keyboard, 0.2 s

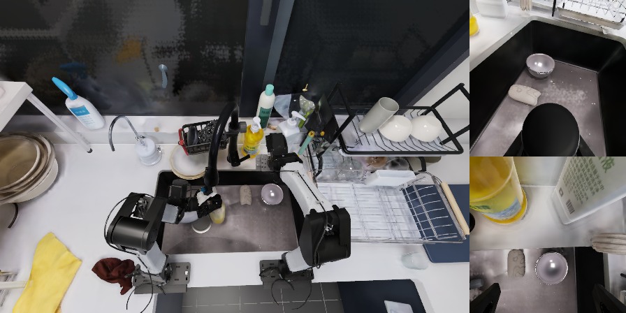R 193 759 409, 11 87 48, 99 -11 -2, 94. L -37 861 265, 89 41 22, 30 -14 -94, 42. Camera 1079, 4 87 50, 100 -4 0

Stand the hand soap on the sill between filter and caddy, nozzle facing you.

L> a43 r26 w16 q9 j1 x42
